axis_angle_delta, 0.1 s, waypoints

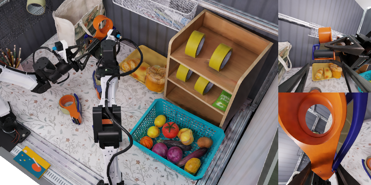R 428 104 312, 43 89 -14, 38 -32 -87, 46. L 391 123 284, 90 -32 28, -38 -90 19, 77. Camera -249 -593 1248, 49 33 -81, 55 -83 -1

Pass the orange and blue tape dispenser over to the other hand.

right position: 0.0 0.0 -0.1; rotation: 0.84 -0.19 0.51 0.4; gripper: 0.2
left position: 1.9 -0.4 1.0; rotation: -0.82 -0.23 -0.52 1.3; gripper: 7.6
